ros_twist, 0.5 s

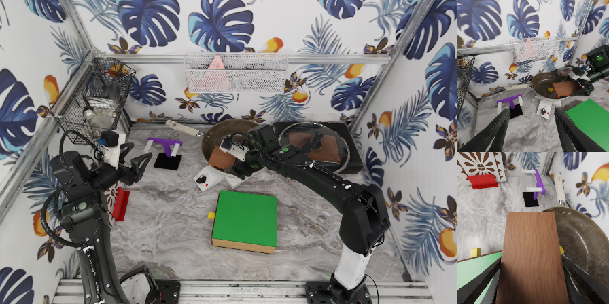R 389 37 209, 38 65 -66, 92 -35 18, 78. L 302 304 371, 85 -49 -17, -50 -86 0, 64. Camera -122 54 902, 62 0 -78, 0 -100 1

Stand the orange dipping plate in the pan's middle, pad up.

right_twist: {linear: {x: 0.103, y: -0.027, z: -0.051}, angular: {x: 0.02, y: 0.11, z: 0.08}}
right_gripper: {position: 0.037}
left_twist: {linear: {x: 0.000, y: 0.000, z: 0.000}, angular: {x: 0.00, y: 0.00, z: 0.00}}
left_gripper: {position: 0.065}
